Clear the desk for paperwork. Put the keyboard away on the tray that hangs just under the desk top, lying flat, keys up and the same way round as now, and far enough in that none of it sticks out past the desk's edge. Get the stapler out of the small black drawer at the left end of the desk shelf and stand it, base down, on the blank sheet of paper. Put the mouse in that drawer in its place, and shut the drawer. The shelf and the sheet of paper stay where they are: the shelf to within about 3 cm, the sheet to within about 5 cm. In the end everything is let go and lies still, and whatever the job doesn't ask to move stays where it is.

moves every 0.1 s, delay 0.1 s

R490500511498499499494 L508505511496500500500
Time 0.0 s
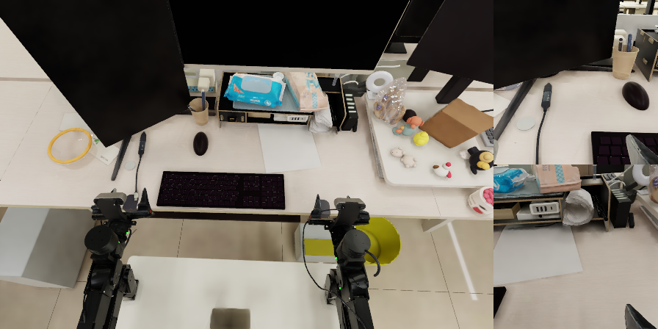C560 R563695333501516599600507498089 L411691336501509600600493499090

R480500523495497499494 L517510522493500501500
R478492529497497498500 L519504527495499501500
R486484522 L511491520
R485487522502499500494 L512492521501498499500
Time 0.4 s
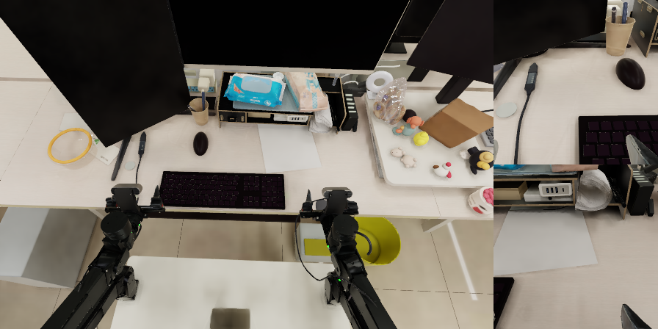C560 R556698340497526596600504502084 L417698343503522597600496498090

R481492526499498500494 L517500525496499499500
R476492530498497500500 L520503529495499499500
R484491522 L513499520498499499500
R484492522499499500493 L513500520497499499500
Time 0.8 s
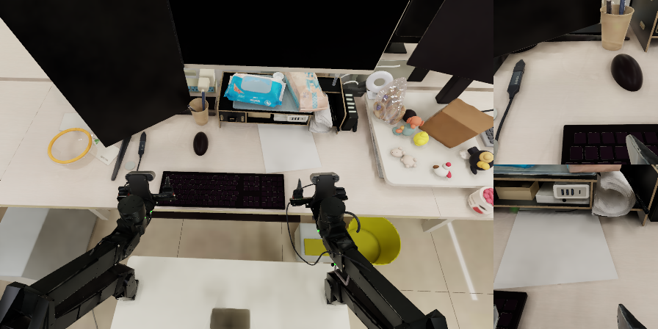C560 R549698349494531595600503505079 L424700352502530595600498499090

R480494526497498499493 L517504525495499499500
R476494529496497499500 L521507528493499499500
R484496520498498500500 L513504519496499499500
R484498520497498499494 L513506519495499499500
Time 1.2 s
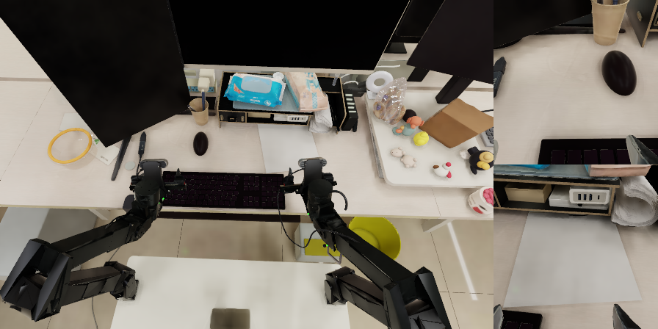C560 R542697359491536593600502509073 L431703360502537593600498499090

R479499525495497499494 L517509523493499500500
R475497529495497499500 L521510527492500500500
R483499518496498499500 L513507518494499500500
R483501518496498499493 L513508517494499500500
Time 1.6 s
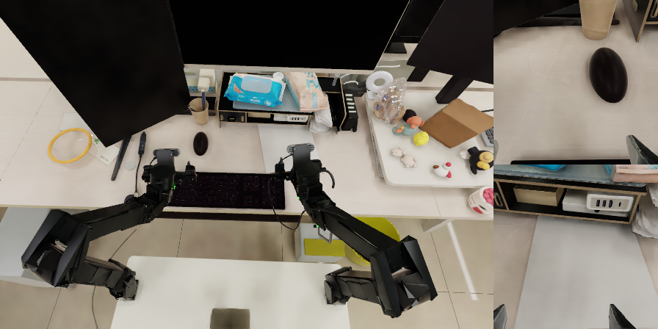C560 R534696369489541590599501512068 L438706369501545589600499499090

R479501524495497499493 L517510523492499500500
R476499526494496499500 L519511525492499500500
R482499518495497499500 L513509517494499500500
R485500514496498499494 L510507513494499500495
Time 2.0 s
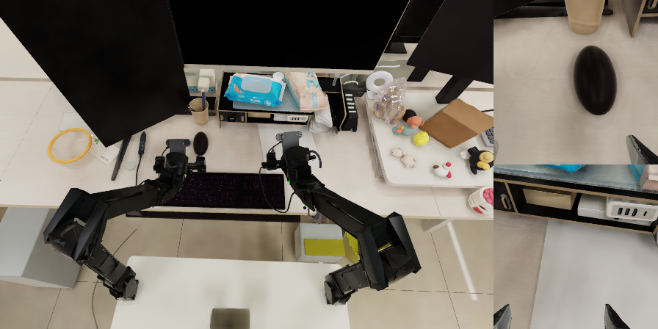C560 R527697378487547587599500515062 L444710378501553584600500499090

R486501514496498499494 L510506513495499500495
R487500514497498499500 L510505513496500500500
R489500511498498500500 L508505510496500500500
R491500508498498500500 L507503508496500500500
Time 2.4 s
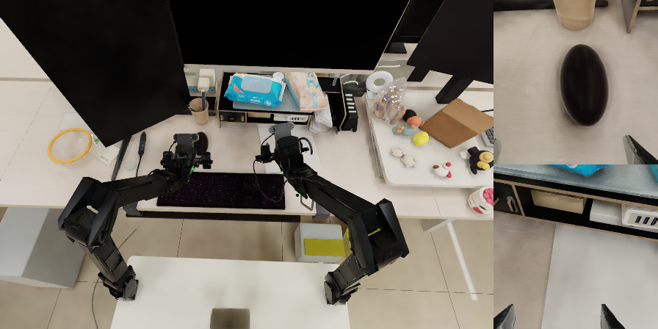C560 R523697383486551585598499517057 L448713383500559581600501500086

R492499507 L506503506
R492498506499498500500 L506503505
R493498505 L505502505498500499500
R493498505499499500500 L505500506
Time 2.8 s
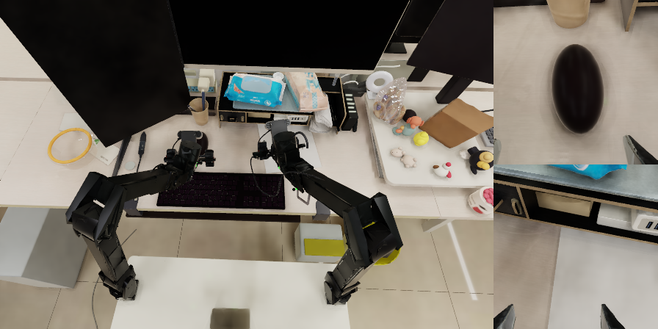C560 R520698386484553583598499519057 L450715385499561579600502499086

R493498506498499500500 L505501505498500499500
R495498504 L504501503
R497499501 L503500501
hold
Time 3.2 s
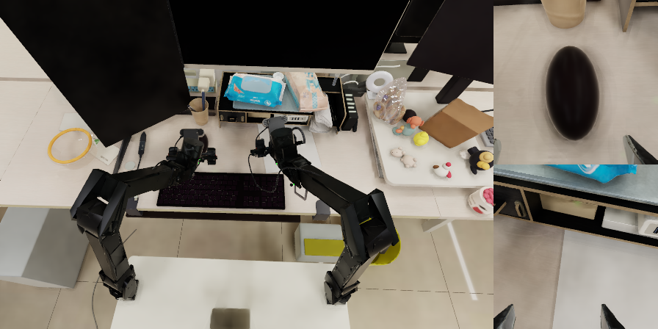C560 R519698388484555582598499520057 L452715387499563578600502499086

R498498501
R498498501
R498498500
hold
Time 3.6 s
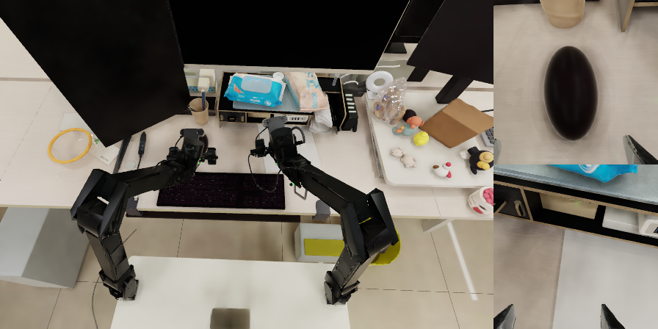C560 R518698388484555582598499520057 L452715387499563578600501499086

hold
hold
L500506513500499500495
L501510524500498500495
L500512524
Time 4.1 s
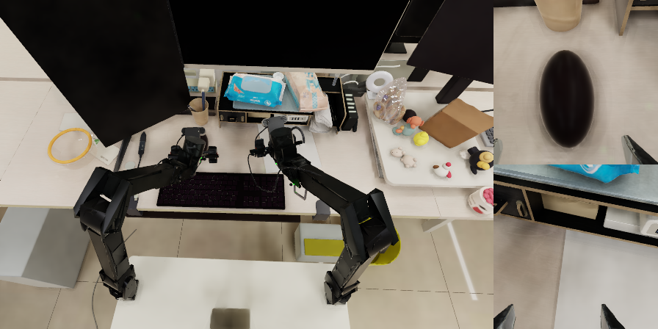C560 R518698388484555582598499520057 L453716390499563578600501500082

L499509520500498500494
L500507517500498500494
L500507514
L498507511
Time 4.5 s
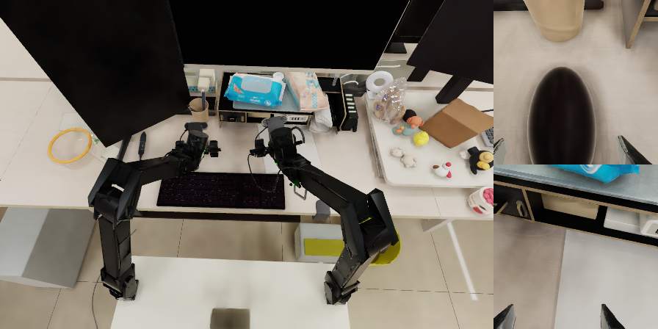C560 R518698388484555582598499520057 L454720397498563577600501502076

L498506509
L498504506
L499505504500500501493
L499506504500500501493
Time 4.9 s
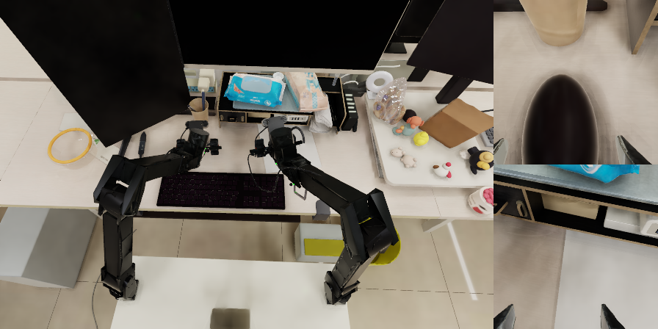C560 R518698388483555582598499520057 L454722400497564577600501503074

L498507505
L498506506
L499502505501500500466
L499500503501500500466
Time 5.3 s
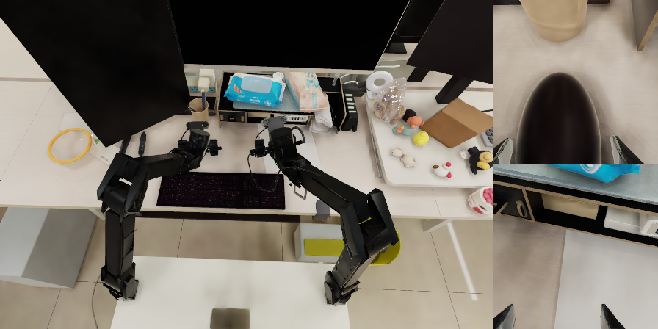C560 R518698388483555582598499520057 L453725401497564577600501503063

L499499502501500500479
L500499502501500500479
L500499502501500500479
L499499502
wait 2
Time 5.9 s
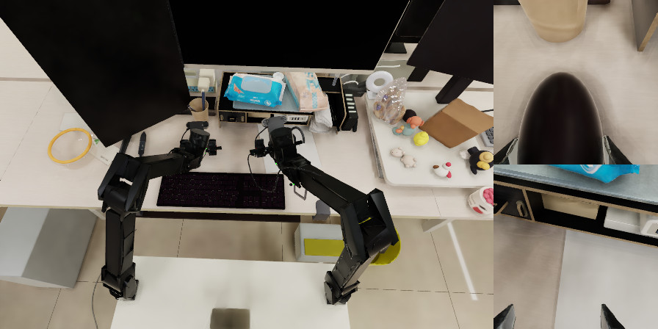C560 R518698388483555582598499520057 L453725402497564577600501503058

hold
L497485497
L494470494
L493469494
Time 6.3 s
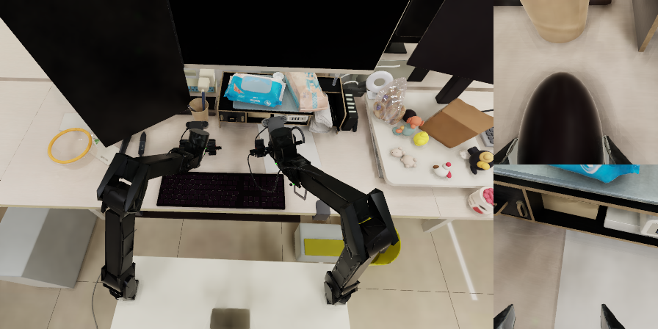C560 R518698388483555582598499520057 L453723401497564577600501503058

R488502508499503499500 L490472492
R475503515497505499500 L486477487498501501490
R472507516496507499500 L484477487
R475510515495508499500 L481476485497502500490
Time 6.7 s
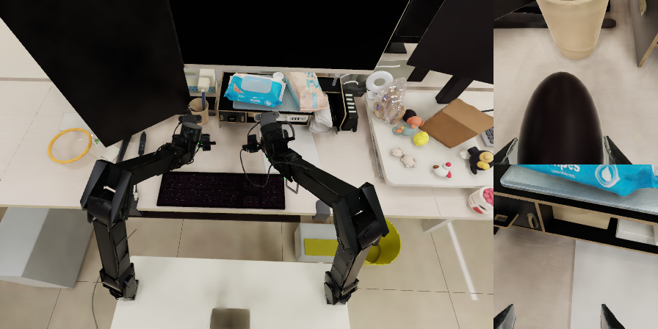C560 R511697392485556582598500518057 L449712399497564577600501503058

R476510516495509499500 L477479481496503500490
R477509515496508499500 L476481481496503500490
R476510515496508498500 L477481481496503501490
R476510516495509498500 L478481480496504501490
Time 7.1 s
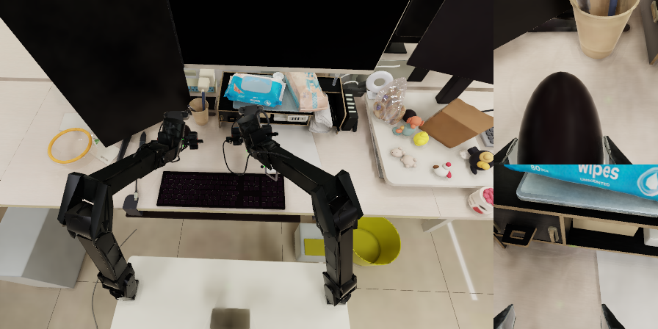C560 R500699399492559580600501509057 L440703393499566575600501501058

R478510514495508498500 L479482480496504500490
R489509507497506498500 L487489487497502500490
R493508506497505498500 L490493489497502500490
R492506508498505498500 L490493488497502500490
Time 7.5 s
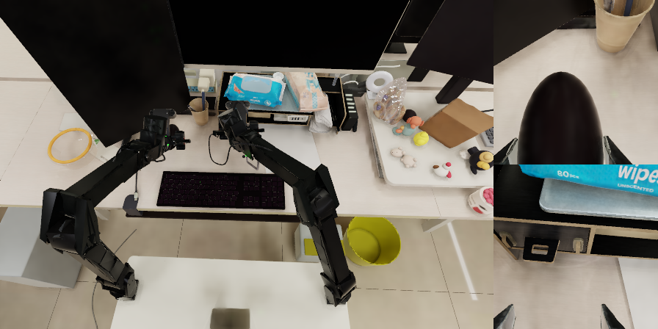C560 R491701404498563578600500502057 L432697388501569573600501498058

R491506508498505498500 L490490489
R492507505498504498500 L491492491
R496507504498504498500 L494495492498502500490
R498506503498503498500 L495496493
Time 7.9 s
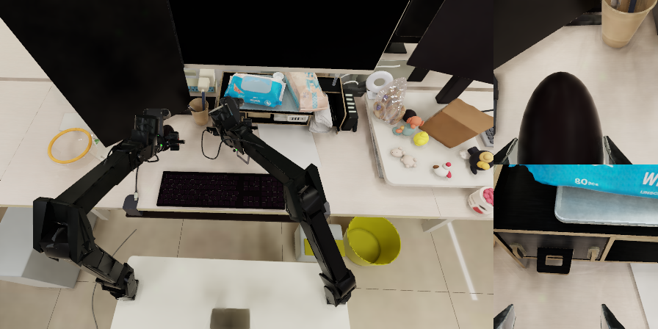C560 R486702407501564577600500498057 L428694386502570572600501497058

R498505503498503498500 L496495494
R497505503499503498500 L496493494
R497506503499503498500 L496493494
R498506502499503498500 L496495495499501500490
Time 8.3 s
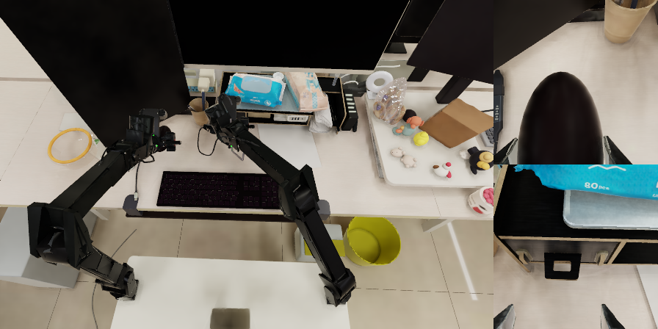C560 R484702409503565576600500496057 L426692384502570571600501496058

R501505501499502498500 L498498496
R503504500 L500499497
R504503501 L501497499
R504503501 L501497499
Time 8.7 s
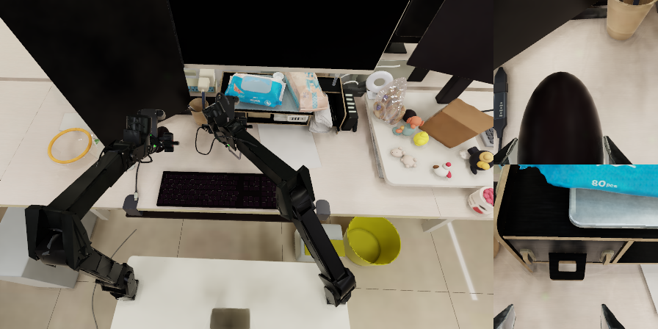C560 R483702409504566575600500495057 L425692383502571570600501496058

R503503501 L501498499
R504504501
R503503500
R502502500
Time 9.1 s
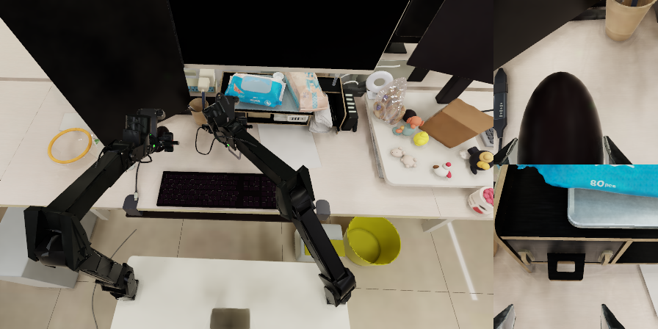C560 R483703409505566575600499494057 L425691383503571570600501495058

R502502500
R501502500
hold
hold
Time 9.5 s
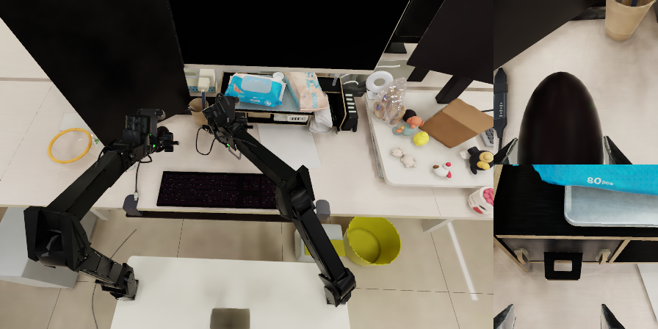C560 R484703409506566575600498494057 L425691383503571570600501495058

hold
R501506509501500500500
R501512515503500500500
R500512515503499500500
R500508515503499500494
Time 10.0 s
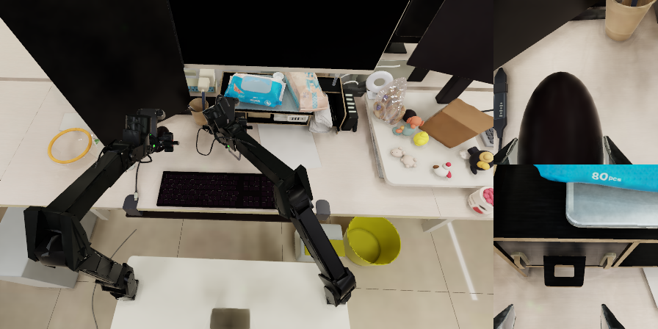C560 R484707412506565576600498494057 L425691383503571570600501495058

R499504513503499500494
R498502511
R497501508
R498501506502499501500
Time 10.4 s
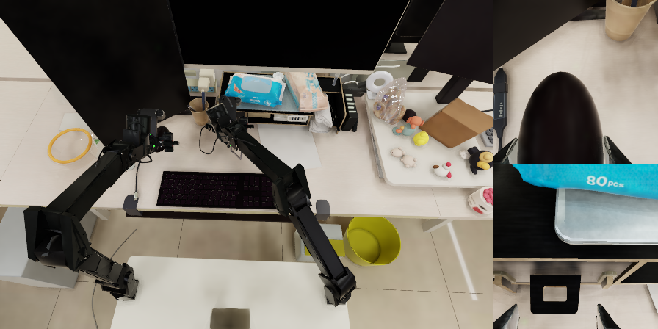C560 R485710416507563577600498493052 L425691383503571570600501495058

R498502506
R498502507
R498503507
R498501505
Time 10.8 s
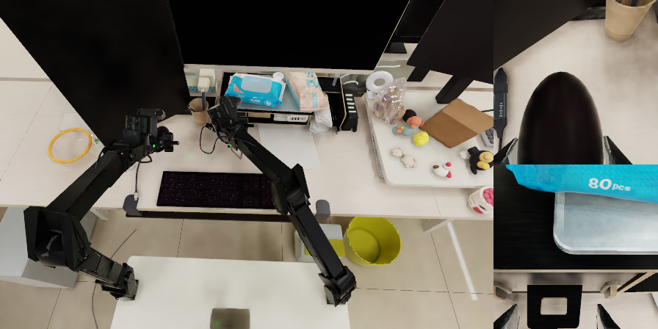C560 R485711419507562578600498493052 L425691383503571570600501495058

R497500502500499501466
R497499500500499500466
R498499500500499500480
R500499500500500500483
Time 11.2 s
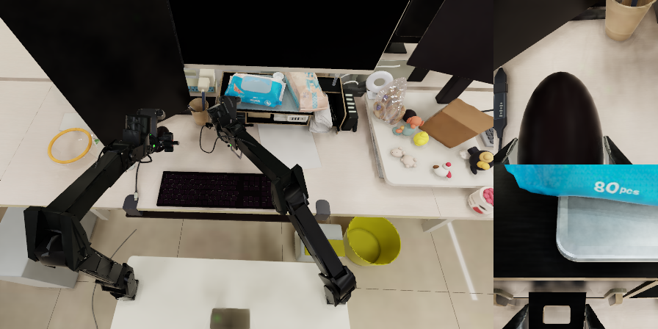C560 R485712420506562578600499493036 L425691383503571570600501495058

R500499500500500500483
R500499500500500500483
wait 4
R499499493
R499500486
R499500473
R498500464
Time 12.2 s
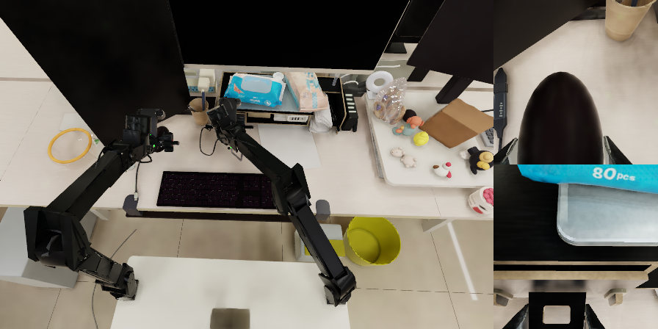C560 R485712416506562578600499493036 L425691383503571570600501495058

R498500475
R499500475
R498500469
R499500474
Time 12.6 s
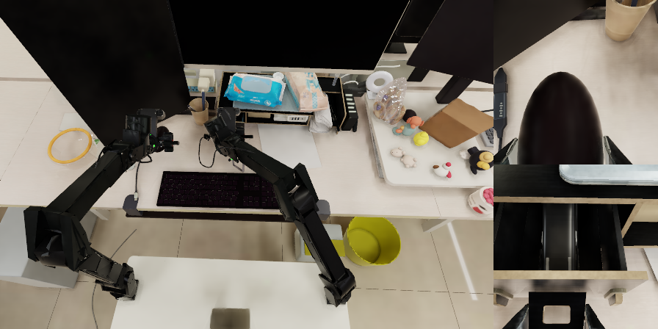C560 R484712405506562579600499493036 L425691383503571570600501495058

R499500478
R499500479
R499500480
R499500483
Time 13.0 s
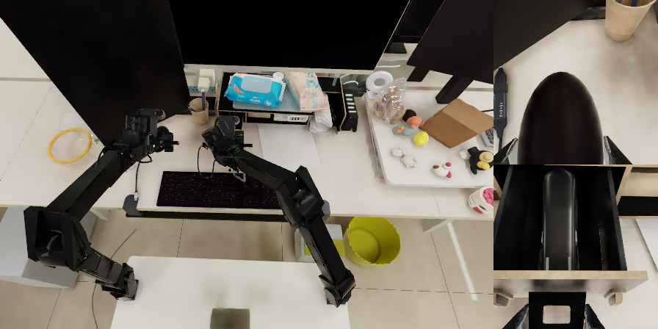C560 R484712397506562578600499493036 L425691383503571570600501495058

R499500486
R499500490
R499500491
R499500490
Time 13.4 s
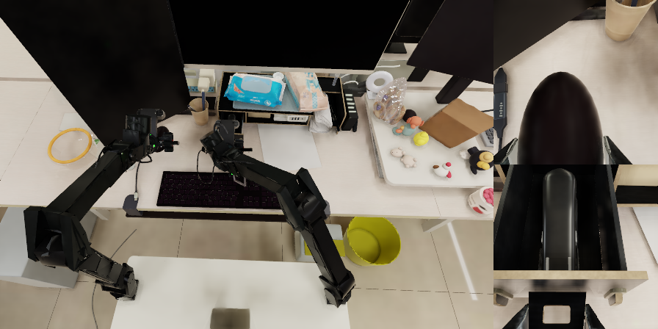C560 R483712393506562578600499493036 L425691383503571570600501495058

R499500489
R499500489
R499500490
R499499493
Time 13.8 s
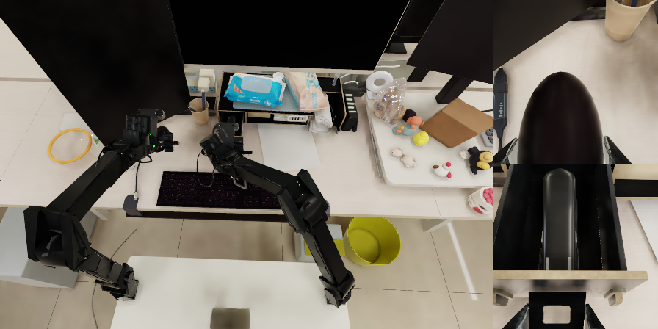C560 R483712391506562578600499493036 L425691383503571570600501495058

R499499496
R500500496
R499500496
R499499497
R500499498
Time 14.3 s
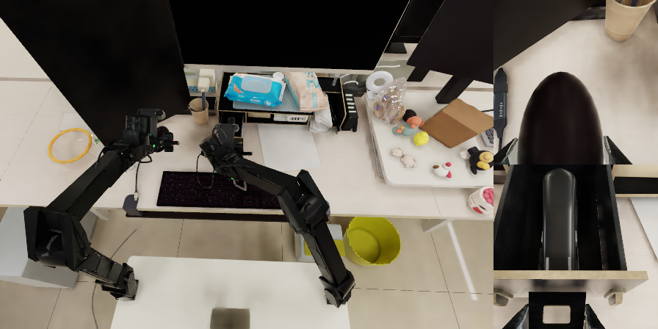C560 R483712390506562578600499493036 L425691383503571570600501495058

R500500498
hold
hold
R500500499500499499514
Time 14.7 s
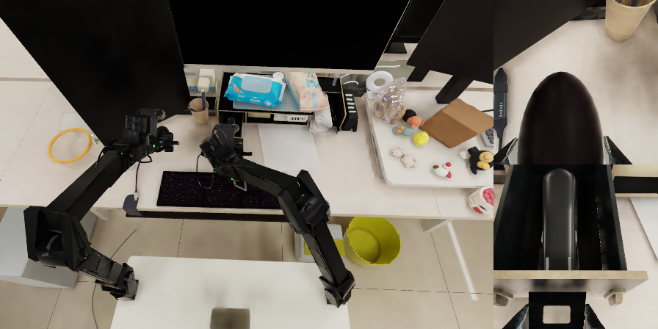C560 R483712390506562579600499493036 L425691383503571570600501495058

R500500499500499499507
hold
R501499503
R502499503
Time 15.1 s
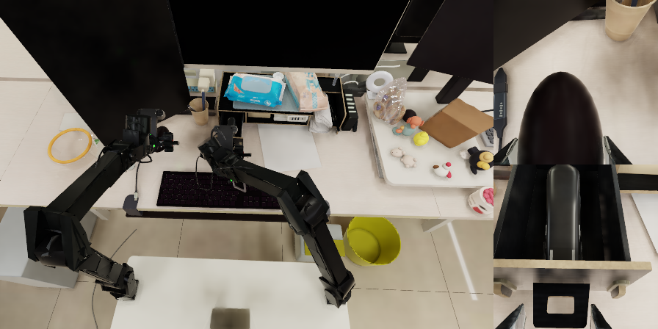C560 R482712388506562578600497494043 L425691383503571570600501495058

R501499503
R500499502
R499486500
R498473499
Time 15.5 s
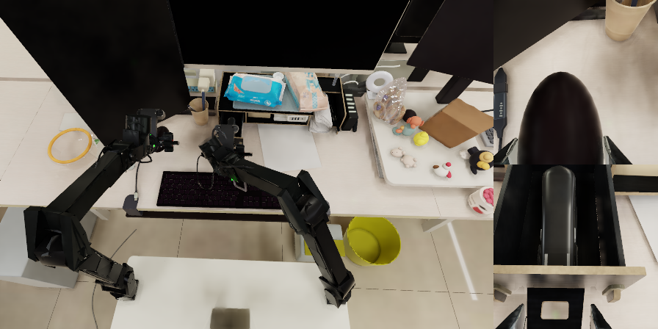C560 R483712389507562578600497494043 L425691383503571570600501495058

R498465498
R499466497
R501479509495500500500
R502491519493500499500
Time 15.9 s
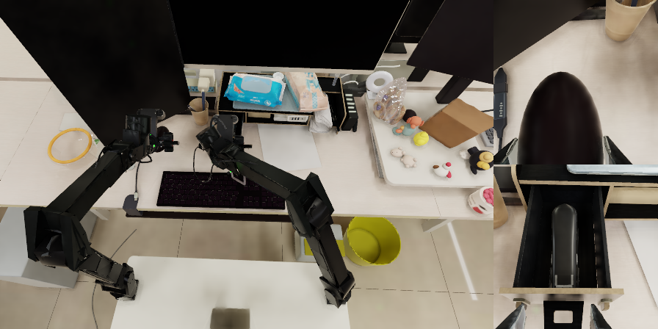C560 R482698390505561579600499494043 L425691383503571570600501495058

R503502518493500499500
R504511514492500498500
R500509512492499499500
R498507511494498499500
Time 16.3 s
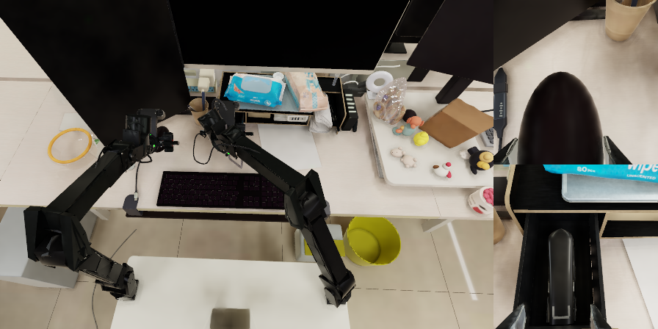C560 R484695398506566575600499493043 L425691383503571570600501495058

R501507509495499499500
R501508507495499499500
R500507506495499499500
R499507505496499499500
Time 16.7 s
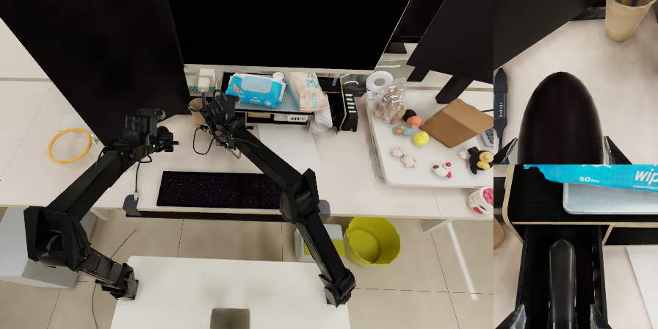C560 R484695402505569572600499493043 L425691383503571570600501495058

R500508505496499499500
R500508505496500499500
R500507502496500499500
R501508499497499499500
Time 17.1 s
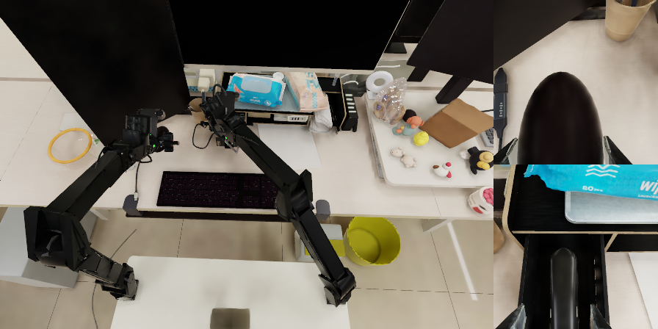C560 R484695405505570571600499493043 L425691383503571570600501495058

R500507498
R499505499
hold
hold
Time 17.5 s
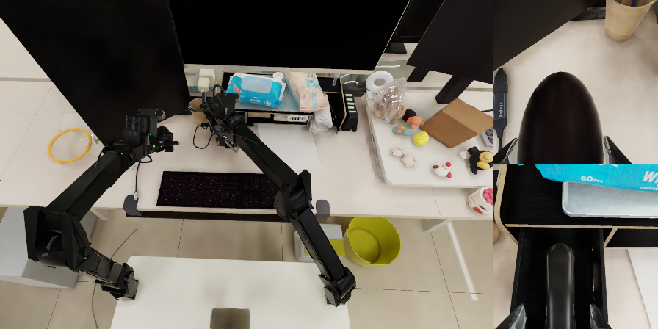C560 R484697404506572569600498494043 L425691383503571570600501495058

R499510509501499501494
R500517516502499500494
R500517514
R501519511
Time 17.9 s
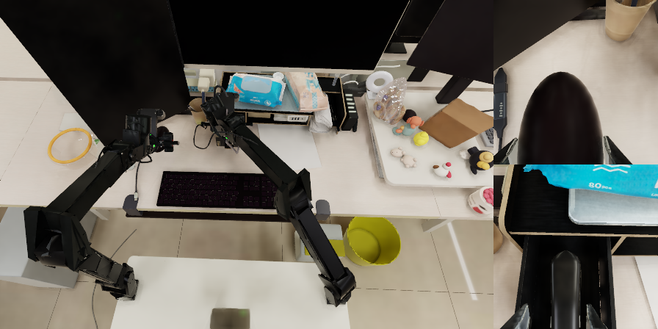C560 R484700407504571571600499495038 L425691383503571570600501495058

R500516510500499500500
R498514508
R498515504
R499516502
